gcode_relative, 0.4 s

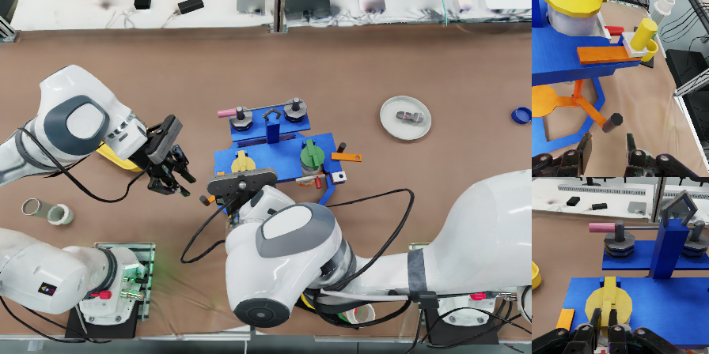R 200 93 325, 75 14 -64, 17 -99 -2, 10. L 201 249 251, -37 -51 -78, -93 19 32, 36. Camera -14 30 934, 33 2 -94, 0 -100 -2

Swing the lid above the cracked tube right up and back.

T1 G91 G1 X18.0 Y3.0 Z22.9 A-1.6 B10.8 C0.2 S0.0
T2 G91 G1 X0.0 Y0.0 Z0.0 A0.0 B0.0 C0.0 S36.0
